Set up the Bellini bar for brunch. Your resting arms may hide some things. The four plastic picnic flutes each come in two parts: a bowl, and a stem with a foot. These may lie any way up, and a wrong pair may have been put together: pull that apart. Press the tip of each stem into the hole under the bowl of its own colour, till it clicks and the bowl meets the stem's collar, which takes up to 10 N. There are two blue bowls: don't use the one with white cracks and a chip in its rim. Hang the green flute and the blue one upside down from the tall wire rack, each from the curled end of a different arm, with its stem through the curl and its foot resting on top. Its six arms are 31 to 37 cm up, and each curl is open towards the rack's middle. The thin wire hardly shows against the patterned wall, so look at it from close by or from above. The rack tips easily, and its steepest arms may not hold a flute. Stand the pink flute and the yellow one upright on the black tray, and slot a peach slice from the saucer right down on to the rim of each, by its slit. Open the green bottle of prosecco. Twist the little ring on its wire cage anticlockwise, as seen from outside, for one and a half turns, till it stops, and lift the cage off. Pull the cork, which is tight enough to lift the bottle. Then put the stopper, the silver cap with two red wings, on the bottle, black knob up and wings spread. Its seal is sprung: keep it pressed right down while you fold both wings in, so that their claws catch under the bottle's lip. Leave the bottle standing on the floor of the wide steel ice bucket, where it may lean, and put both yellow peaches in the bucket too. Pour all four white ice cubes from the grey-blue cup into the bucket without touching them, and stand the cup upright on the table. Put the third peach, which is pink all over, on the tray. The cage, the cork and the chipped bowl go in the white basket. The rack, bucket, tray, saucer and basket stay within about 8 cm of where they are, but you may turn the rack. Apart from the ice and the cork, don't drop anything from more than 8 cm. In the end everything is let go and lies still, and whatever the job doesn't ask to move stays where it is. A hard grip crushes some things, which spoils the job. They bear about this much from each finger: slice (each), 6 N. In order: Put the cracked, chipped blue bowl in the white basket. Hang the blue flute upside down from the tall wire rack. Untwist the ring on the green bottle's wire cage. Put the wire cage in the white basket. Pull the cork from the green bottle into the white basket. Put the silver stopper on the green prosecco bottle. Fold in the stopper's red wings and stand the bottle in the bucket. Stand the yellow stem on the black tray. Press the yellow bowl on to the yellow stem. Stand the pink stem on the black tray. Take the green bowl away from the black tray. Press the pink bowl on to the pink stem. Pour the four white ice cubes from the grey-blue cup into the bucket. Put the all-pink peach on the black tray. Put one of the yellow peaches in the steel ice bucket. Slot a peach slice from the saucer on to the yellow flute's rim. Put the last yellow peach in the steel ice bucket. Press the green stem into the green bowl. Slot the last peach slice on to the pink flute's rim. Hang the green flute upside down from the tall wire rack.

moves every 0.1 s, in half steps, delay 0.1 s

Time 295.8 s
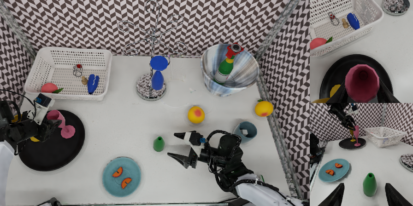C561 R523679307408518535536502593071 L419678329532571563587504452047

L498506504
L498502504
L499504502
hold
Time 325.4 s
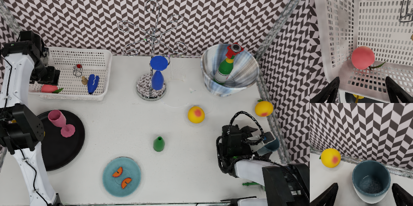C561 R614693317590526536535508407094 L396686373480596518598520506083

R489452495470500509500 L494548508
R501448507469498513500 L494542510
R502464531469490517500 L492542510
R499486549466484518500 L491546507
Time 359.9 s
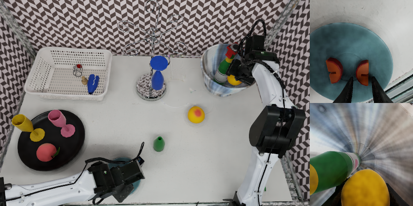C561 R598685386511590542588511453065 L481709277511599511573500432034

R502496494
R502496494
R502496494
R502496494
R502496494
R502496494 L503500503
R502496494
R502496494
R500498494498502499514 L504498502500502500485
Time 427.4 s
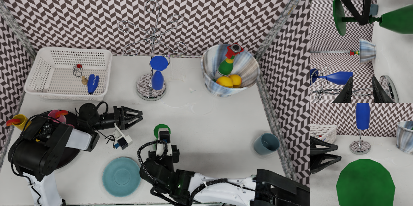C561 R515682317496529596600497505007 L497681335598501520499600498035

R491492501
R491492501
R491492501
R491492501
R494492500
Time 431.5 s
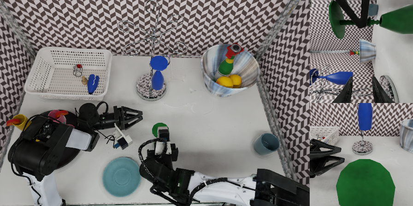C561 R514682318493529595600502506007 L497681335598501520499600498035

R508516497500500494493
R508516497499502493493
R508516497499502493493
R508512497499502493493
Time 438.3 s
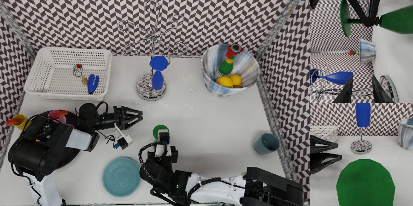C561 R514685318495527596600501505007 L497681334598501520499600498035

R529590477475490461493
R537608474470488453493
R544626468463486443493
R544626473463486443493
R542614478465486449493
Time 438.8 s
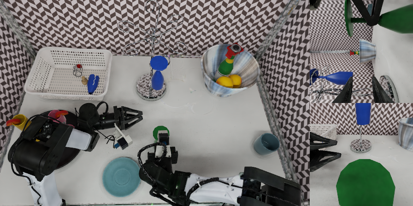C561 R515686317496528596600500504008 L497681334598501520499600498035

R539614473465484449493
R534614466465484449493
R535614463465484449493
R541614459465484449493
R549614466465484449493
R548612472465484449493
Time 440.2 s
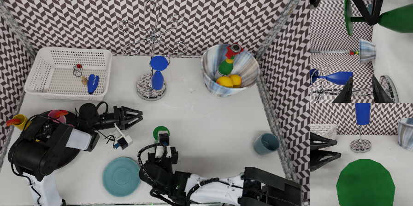C561 R515686317496528596600500504007 L497681334598501520499600498035

R493500501
R493500501
R493500501
R493500501
R495500502
R495500502
R496498500
R496498500
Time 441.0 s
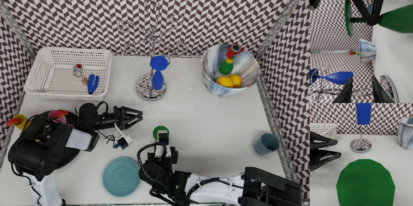C561 R515686317496528596600499505007 L497681334598501520499600498035

R496498500
R496498500497498501540
R496500500497498501540
R496496500499498502540
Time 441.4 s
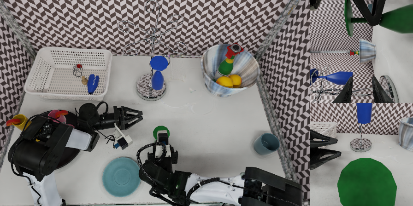C561 R515687317495530595600496506046 L497681334598501520499600498035

R495490502501500507534
R494488504501500507528
R494488504503502508512
R494488504503502508500
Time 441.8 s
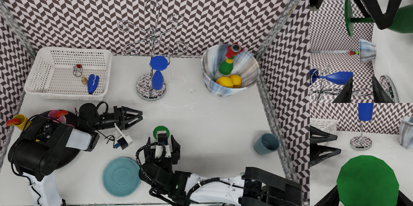C561 R515688317495531595600495507079 L497681334598501520499600498035

R494486504503502508500
R494486504503502508500
R494472504495494507500
R496458505484486506500
R493442506478480506500
R491432507475476507500
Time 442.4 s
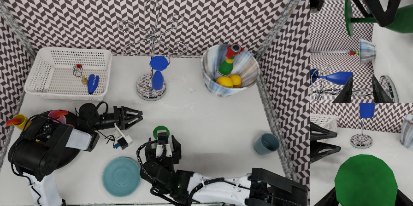C561 R516685317491537592599495511080 L497681334598501520499600498035

R488442502473472502500
R491454496471470497500
R492470494477478497500
R489480495487486501500
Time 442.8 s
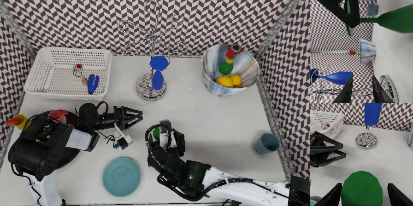C561 R515677318482549585597497523080 L497681334598501520499600498035

R491490496493492501500
R491486501498496506500
R491478505501498507500
R491474507504500510500
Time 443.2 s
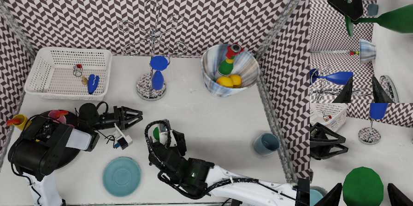C561 R515680316480554582596495527080 L497681334598501520499600498035

R490472509506500511500
R490470509505502513500
R490470509505502513500
R490470509505502513500
R490470509505502513500
R490470509505502513500
R490470509505502513500
R491476507505488513500
R491484505504474512500
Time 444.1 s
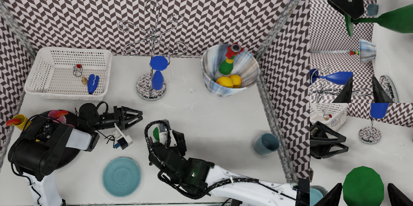C561 R515679316479554582596496528080 L497681334598501520499600498035

R494498500503462508500
R494518493501454503500
R487520490501462498500
R483512489502472501500
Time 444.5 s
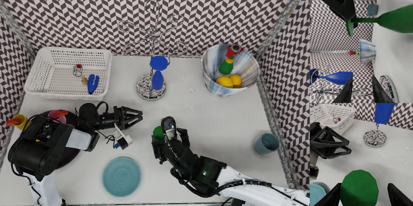C561 R517679317465553577591499542080 L497681334598501520499600498035

R482504490504482502500
R490504494502490501500
R494506493502494501500
R495506496
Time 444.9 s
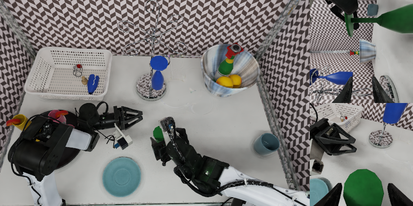C561 R515678317460552575588499547080 L497681334598501520499600498035

R496500498
R496494500
R495488502
R493482506
R493484506
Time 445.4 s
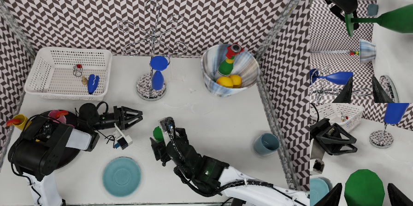C561 R514678317459552575588500548080 L497681334598501520499600498035

R494488504
hold
hold
hold
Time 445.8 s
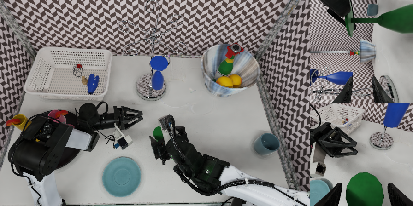C561 R514676317459552575588500548080 L497681334598501520499600498035

hold
R497496501
R497494501
R497496501500500500460
R499498502500500500460
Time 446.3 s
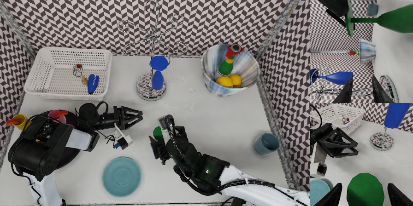C561 R513676317459551575588500548062 L497681334598501520499600498035

R500502500500500500460
R500502500500500500460
R500502500500500500460
R500502500500500500460
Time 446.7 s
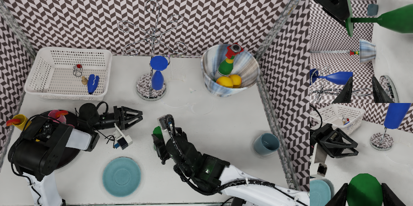C561 R513676317459551575588500548058 L497681334598501520499600498035

R500486500
R500470500
R500454500
R500444500
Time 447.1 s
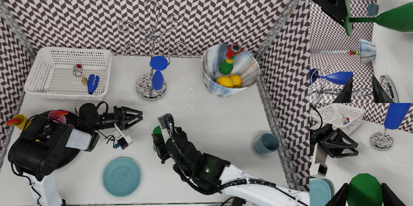C561 R513673317459552575587499548058 L497681334598501520499600498035

R503458499
R503478499
R505496498
hold
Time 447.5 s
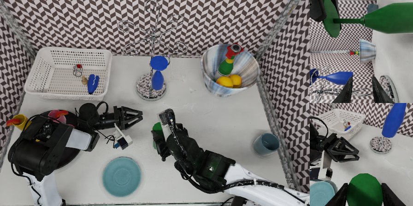C561 R513669317459552575587499549058 L497681334598501520499600498035

R500494500
R499492502
R499490502
R499490502
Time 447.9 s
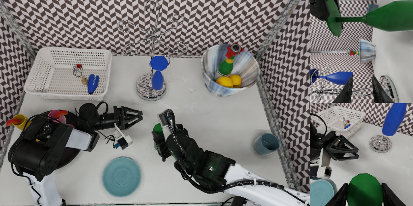C561 R513669317459553574587499549058 L497681334598501520499600498035

R499490502
R499490502
R499490502
R499490502
R499490502
R499458502
R501426503
R527400529
R557400550
R573434559499506497490
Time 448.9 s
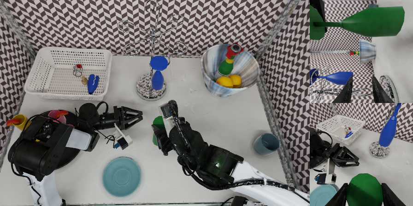C561 R517653323459548578589502546058 L497681334598501520499600498035

R562466549497506497490
R545484543494506498490
R527492529
R527482539499508502490
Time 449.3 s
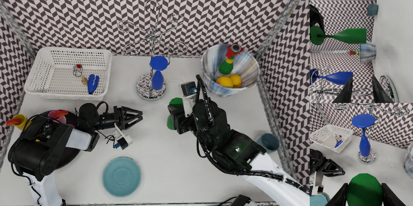C561 R528646332465547581592502539058 L497681334598501520499600498035

R529480549501512503490
R537476561503518503490
R529480549503514503490
R527478550505514504490
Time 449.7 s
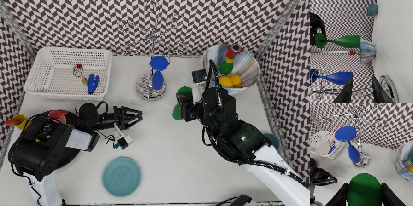C561 R534641340471545584595503531058 L497681334598501520499600498035

R526472556507514503490
R534464570509520504490
R525470560509516504490
R525466560511514505490
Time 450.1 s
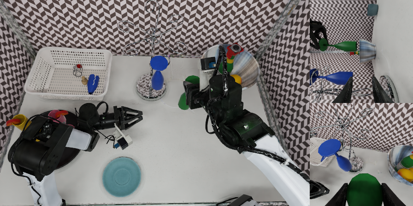C561 R540637348478543588597504522058 L497681334598501520499600498035

R527462565511516505490
R532454578514518504490
R523462564512514503490
R521464565508510501490
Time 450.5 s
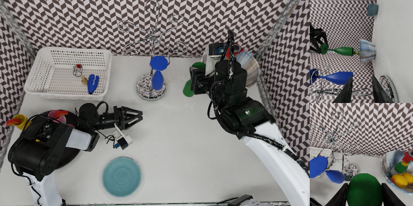C561 R545631358485539591599505515058 L497681334598501520499600498035

R522464568506506500490
R525458580
R516478561
R507474577
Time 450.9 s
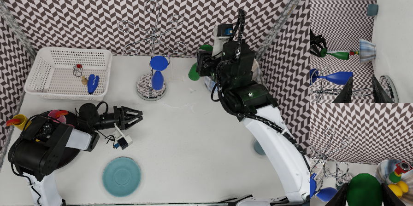C561 R550622369489534594599505509058 L497681334598501520499600498035

R502468594494494500490
R482474601494494500490
R467502579492496499490
R454530553488496497490
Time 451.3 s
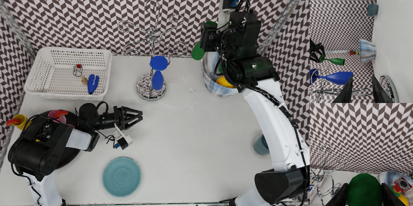C561 R551613384489532594599506510058 L497681334598501520499600498035

R453534539488496497490
R465528527492496499490
R473532517494500500490
R478538510
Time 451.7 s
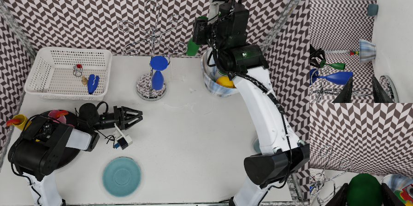C561 R546615388487535593599505512058 L497681334598501520499600498035

R476540512
R475546513
R477544514
R479540515
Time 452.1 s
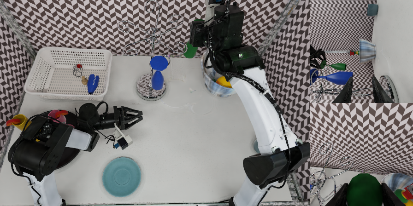C561 R543618388487536592599504512058 L497681334598501520499600498035

R479536515
R479532513
R484526513
R486522512
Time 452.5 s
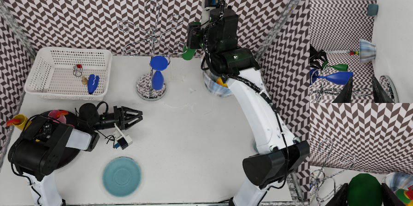C561 R542620388487537592599504512058 L497681334598501520499600498035

R488520512
R489522511
R489522511
R489524511
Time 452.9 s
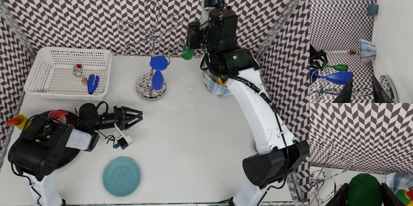C561 R542620388487536592599504512058 L497681334598501520499600498035

R489522511
R489524511
R489524511
R489522511
R489524511
R489524511
R489524511
R489524511
R489524511
R487524510
R489524511
R489524511
R489524511
R487524510
R487522510
R490522509
R492520510
R492520510
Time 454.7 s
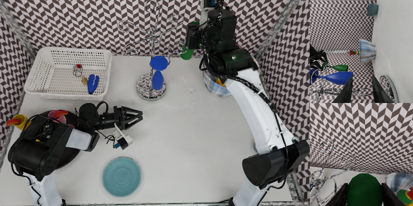C561 R541620388487535593599504512058 L497681334598501520499600498036

R492520510
R492520510
R492520510
R492520510
R492520510
R492520510
R492520508
R495518507
R498510504
hold
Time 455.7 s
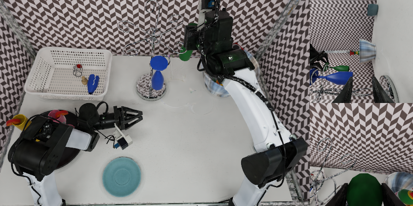C561 R540623389488537592599505512058 L497681334598501520499600498036

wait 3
R487498501501496498490
R472494499500492496490
R461490501501490492490
R454482501502488490490
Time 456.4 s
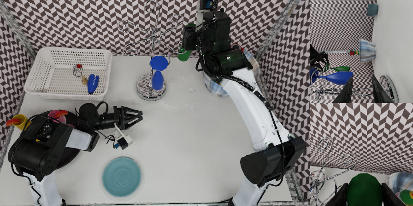C561 R537624390486537592599505514058 L497681334598501520499600498036

R458478498503486488490
R462478497501488487490
R464486494499488487490
R462492488495488487490
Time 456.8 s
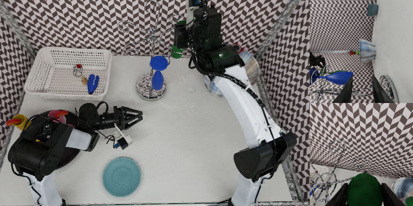C561 R530620391481535592598501519058 L497681334598501520499600498036

R468502482492490488490
R474504478491492490490
R485510474490494492490
R488512476492494492490
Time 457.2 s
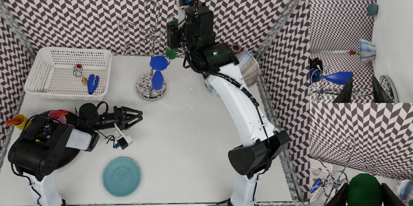C561 R524621389478539590597499524058 L497681334598501520499600498036

R491512475492496492490
R492514473493496495490
R495514470493496495490
R498508464493496495490
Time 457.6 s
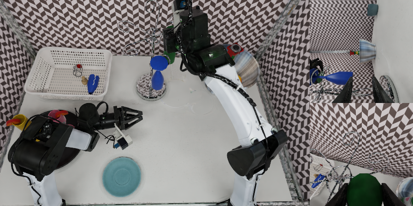C561 R521628387478544587597497526058 L497681334598501520499600498036

R504486460
R506468455502498501490
R511466453
R512468455500498504490
